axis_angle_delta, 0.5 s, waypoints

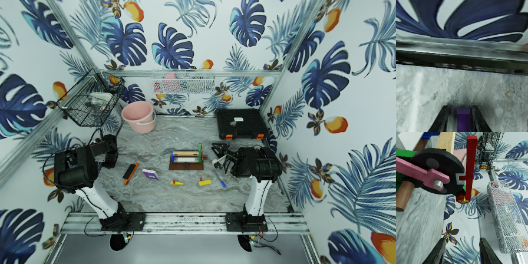R 385 -162 115, 54 84 1, 1 -1 100, 42. L 306 507 17, -5 50 -87, 99 11 0, 30. Camera -56 -61 808, 63 0 -78, 0 -100 0

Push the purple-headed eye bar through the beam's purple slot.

right position: 0.0 0.0 0.0; gripper: 4.3
left position: 0.2 0.0 0.0; rotation: 0.16 -0.35 -0.92 0.6; gripper: 0.0
